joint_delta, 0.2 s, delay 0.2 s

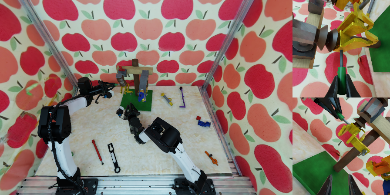R joints 50 135 67 76 35 -47, 440 59 123, 96 24 10, 11 -72 68, 28. L joints 0 122 85 24 55 91, 555 175 208, 57 -81 -12, -21 1 -98, 15. Camera -59 -56 798, 65 0 -76, 0 -100 0

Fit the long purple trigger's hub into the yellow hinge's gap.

R500500500500500500501 L496498497502499500511
